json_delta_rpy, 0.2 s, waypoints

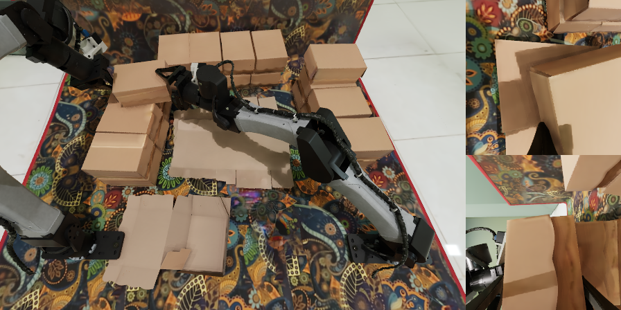R 436 214 167, 46 89 -3, -2 -2 -100, 73. L 412 351 174, 28 -30 -91, 1 -95 32, 0. Camera -33 1 617, 45 1 -89, 1 -100 -1

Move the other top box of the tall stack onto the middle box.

{"right": {"position": {"x": 1.7, "y": -1.3, "z": 1.9}, "rotation": {"roll": 0.2, "pitch": 0.0, "yaw": -0.3}, "grip": 0.74}, "left": {"position": {"x": -0.2, "y": 0.5, "z": 0.0}, "rotation": {"roll": 0.3, "pitch": 0.0, "yaw": 0.1}}}
